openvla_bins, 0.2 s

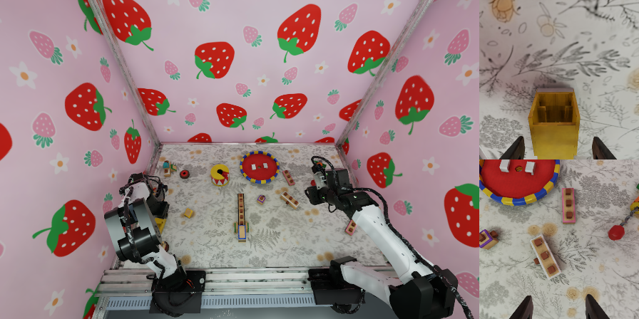R 302 132 822, -18 2 98, 96 -21 18, 43. L -362 254 883, 0 62 78, 99 11 -9, 56. Camera 904, 2 -63 -78

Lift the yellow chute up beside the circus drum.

128 128 128 128 128 128 120 128 131 133 128 128 128 156
